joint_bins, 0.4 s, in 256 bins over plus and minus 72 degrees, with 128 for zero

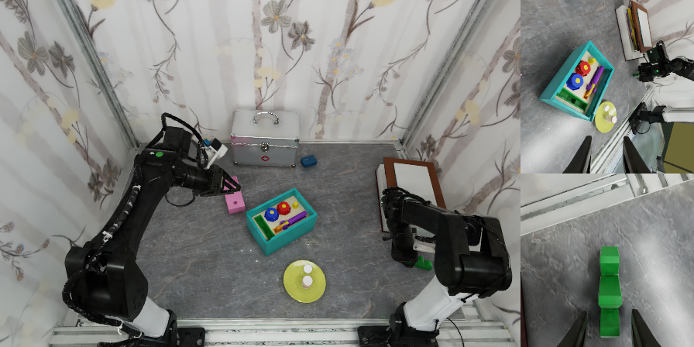R joints -5 96 50 -50 29 106, 222 -405 30, -17 -47 -87, -94 34 0, 42. L joints -9 89 85 -59 51 -6, 317 127 268, 15 -79 -59, -35 -60 72, 29. Camera -127 59 881, 63 -1 -78, -1 -100 0

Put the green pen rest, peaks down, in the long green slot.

128 128 128 128 128 128 0 128 128 128 128 128 128 78
